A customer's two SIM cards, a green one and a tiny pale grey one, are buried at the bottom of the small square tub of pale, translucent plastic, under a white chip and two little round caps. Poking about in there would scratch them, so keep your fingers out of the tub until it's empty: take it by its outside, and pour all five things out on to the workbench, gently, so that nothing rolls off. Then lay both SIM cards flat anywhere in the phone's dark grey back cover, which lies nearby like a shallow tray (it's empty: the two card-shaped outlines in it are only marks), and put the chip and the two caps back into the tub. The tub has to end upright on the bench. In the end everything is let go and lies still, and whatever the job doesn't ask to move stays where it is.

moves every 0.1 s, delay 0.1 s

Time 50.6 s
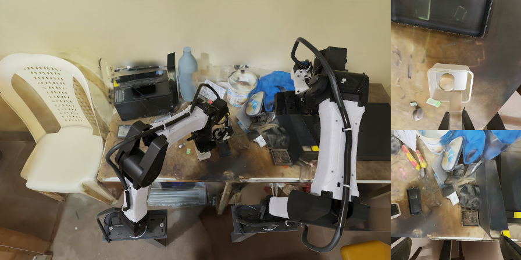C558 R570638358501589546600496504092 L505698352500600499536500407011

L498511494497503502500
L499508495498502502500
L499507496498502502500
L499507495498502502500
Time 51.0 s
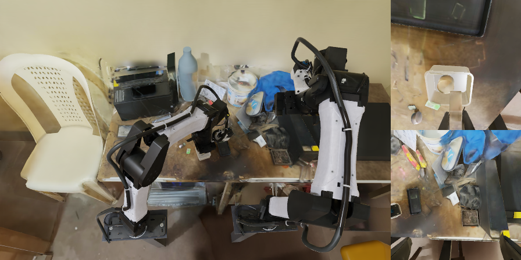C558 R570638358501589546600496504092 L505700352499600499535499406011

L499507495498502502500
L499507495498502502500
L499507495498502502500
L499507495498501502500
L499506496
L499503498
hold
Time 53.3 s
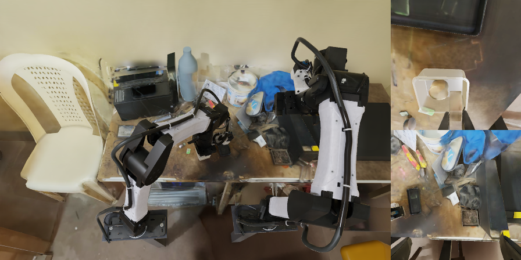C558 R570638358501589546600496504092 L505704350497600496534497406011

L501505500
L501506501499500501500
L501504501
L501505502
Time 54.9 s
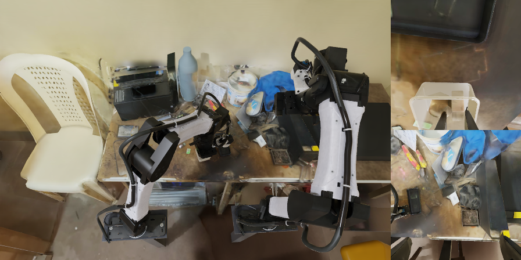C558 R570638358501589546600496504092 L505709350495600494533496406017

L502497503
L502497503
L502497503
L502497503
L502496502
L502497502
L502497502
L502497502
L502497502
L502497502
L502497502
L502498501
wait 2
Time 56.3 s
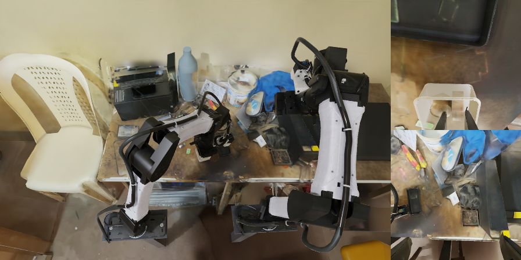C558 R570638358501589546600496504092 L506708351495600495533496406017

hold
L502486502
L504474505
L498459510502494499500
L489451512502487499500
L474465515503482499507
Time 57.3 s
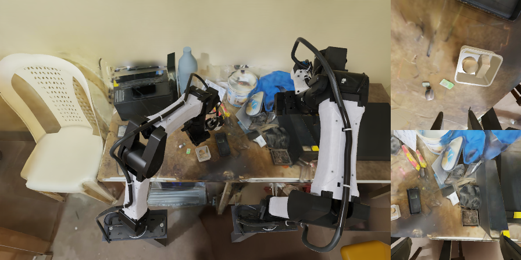C558 R570638358501589546600496504092 L493694358495600492553496416026

L460499513503482500500
L470506509504485499500
L481511505504488499500
L487512500503491500500
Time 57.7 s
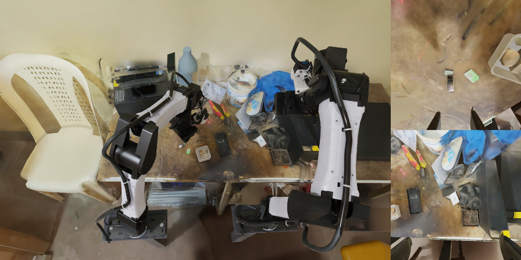C558 R570638358501589546600496504092 L483698363497600493566497425028

L490508499503492500500
L492507499502493500500
L493506498502494500500
L494506498502495500500
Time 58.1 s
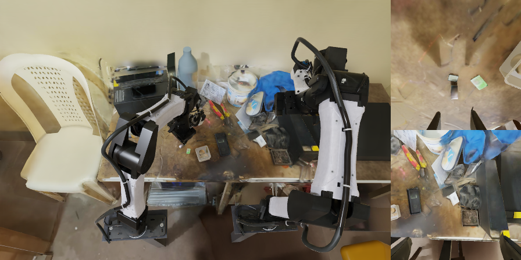C558 R570638358501589546600496504092 L482702363497600494569497428028

L494507498502495500500
L494507498502495500500
L494507498501495500500
L494506497501495500500
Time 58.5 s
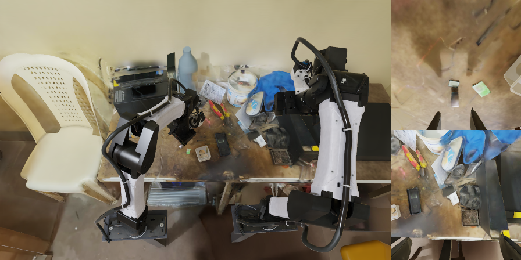C558 R570638358501589546600496504092 L482705363498600494570498429028

L494504498501496500500
L494503497501496501500
L494501498501497501500
L494501498501497501500
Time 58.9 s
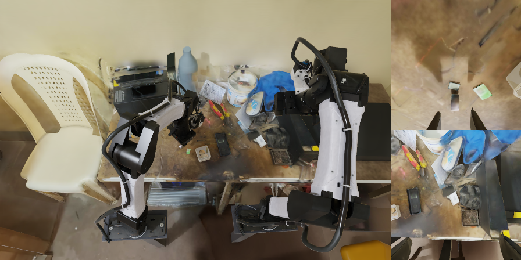C558 R570638358501589546600496504092 L482705363498600495571498430028

L495500498
L495500498
L495500498
L495500498
L495500498
L496500499
L497498500
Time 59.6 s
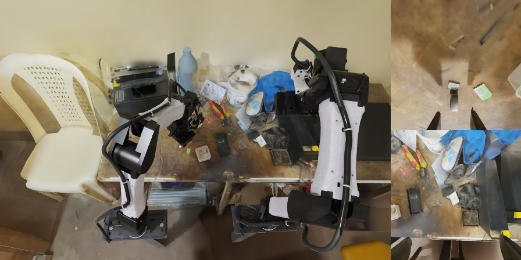C558 R570638358501589546600496504092 L482707362498600494572497431028

L498496501
L498496501
L498496501
L498496501
L499495501
L499495501
L499496501
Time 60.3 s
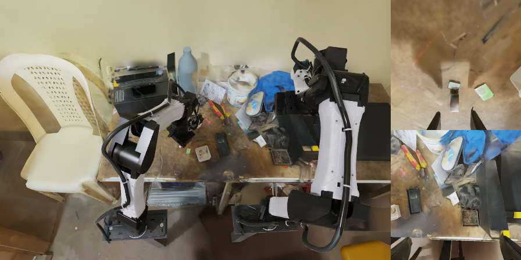C558 R570638358501589546600496504092 L481707362498600494572497431028

L499496501
L499496501
L499496501
L499496501
L499496501
L499496501
L499496501
L499497501
L499498501
hold
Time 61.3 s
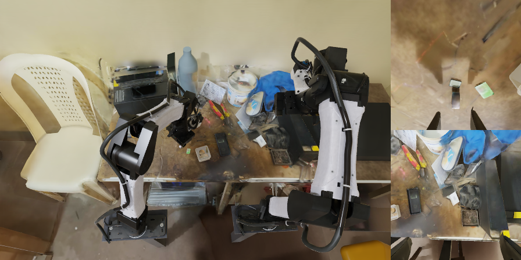C558 R570638358501589546600496504092 L481706362498600495573498431028

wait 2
L500502501
L500504502499500499500
L500507502
L500509500498500500500
L501511499497501500500
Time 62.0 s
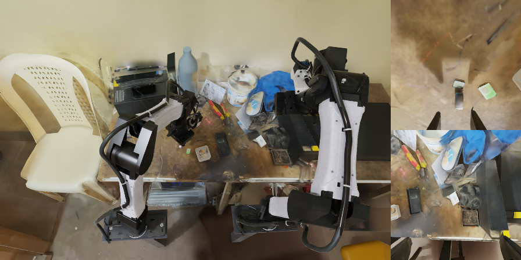C558 R570638358501589546600496504092 L481706364498600496573499432028

L501514497496501501500
L501514497496501501500
L500513497496501501500
L501514496495501501500
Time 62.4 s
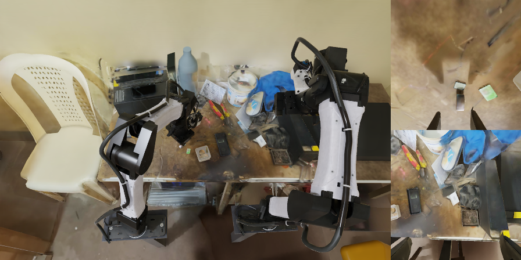C558 R570638358501589546600496504092 L481706364498600497573499432028

L501513496495501501500
L501513496495501501500
L501513497495501501500
L501513497495501501500
L501513497496501501500
L501512497496501501500
L501512497496501501500
L501512497496501501500
L501512497496501501500
L501512497496501501500
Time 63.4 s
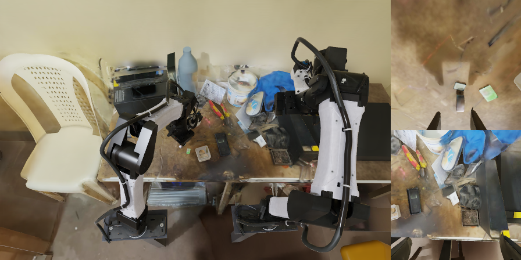C558 R570638358501589546600496504092 L481707364498600496573499432028

L501510497496501500500
L501505498
L501502499
hold
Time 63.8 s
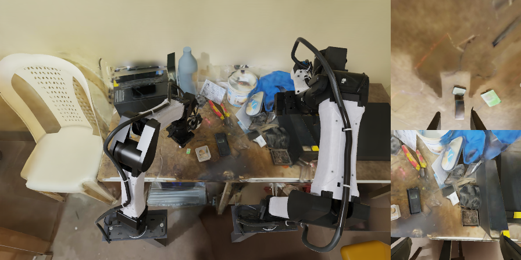C558 R570638358501589546600496504092 L480709363497600493573498432028

hold
L501500500500501500495
L501500500500501500495
L501500500500500500494
L501500500500501500494
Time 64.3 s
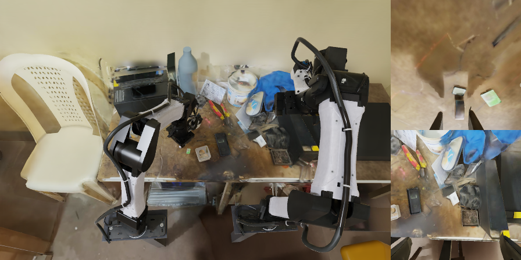C558 R570638358501589546600496504092 L480709363497600493573498432022

L501500500500501500494
L501501500500501500494
L501500500500500500494
L501500500500500500494
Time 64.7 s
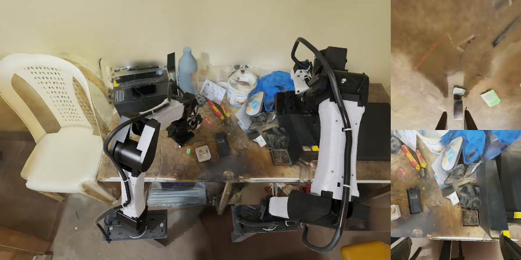C558 R570638358501589546600496504092 L480709363497600493573498432013

L501500500500500500495
L501500500500501500495
L501500500500500500495
L501500500500500500495
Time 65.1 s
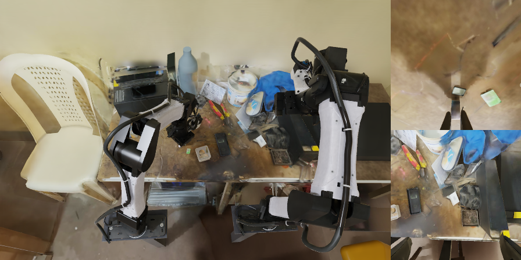C558 R570638358501589546600496504092 L480709363497600493573498432008

L501500500500500500495
L502487503500501500507
L504474506
L507458509501493499500
L509449509503486499500
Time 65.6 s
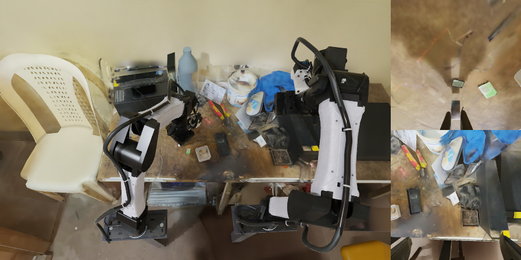C558 R570638358501589546600496504092 L480703363496600491574497432008

L514458504504479499500
L520467501505476499500
L525476496505474499500
L529480495505473499500
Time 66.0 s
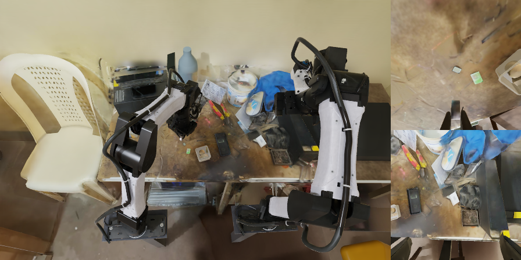C558 R570638358501589546600496504092 L484694363496600492586499449008

L529483494505472499500
L529485495504471499500
L528487494504471498500
L528489494503471499500
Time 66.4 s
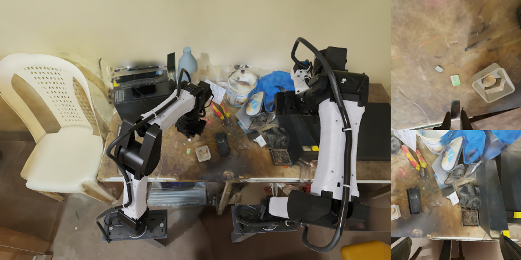C558 R570638358501589546600496504092 L492692361498600495596500472008

L529491493502471499500
L530492494502471499500
L527499493502471499500
L525503493501471499500
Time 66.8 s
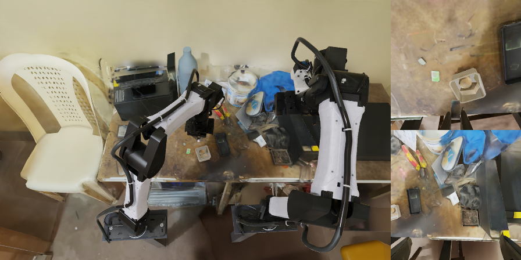C558 R570638358501589546600496504092 L500690358499600497600501498008

L518510494501474499500
L514515497501478499500
L508518496499482500500
L504515494498488501500
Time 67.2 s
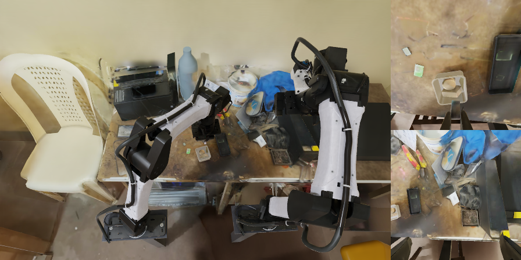C558 R570638358501589546600496504092 L504693356501600499598499521008

L504514494498492500500
L504512495499494500500
L503512495498495500500
L503512494498495500500
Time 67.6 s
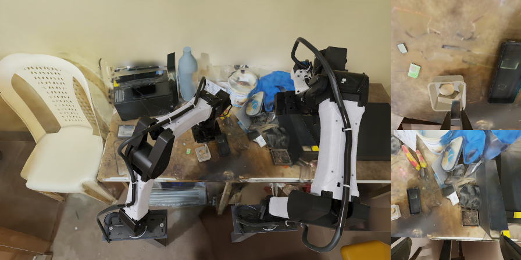C558 R570638358501589546600496504092 L504697356501600499596499528008

L503513494498496500500
L502513494498496500500
L502511495498497501500
L502508495
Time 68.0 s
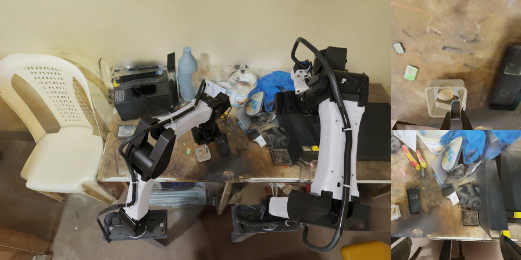C558 R570638358501589546600496504092 L504700356501600499595499531008

L503505495
L503503495
L503503495
L503503495
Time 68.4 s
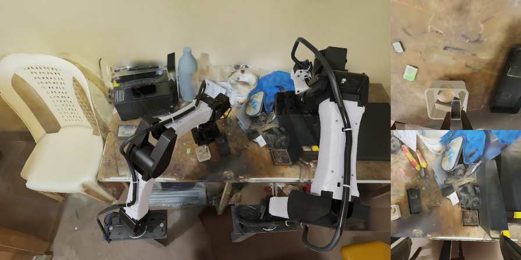C558 R570638358501589546600496504092 L504700356501600498594500533008

L503503495
L503503495
L503503495
L503503496
L502502498
L501502498
L501502499
L501501499
L501501499
L501501499
L501501499
L501501499
L501501499
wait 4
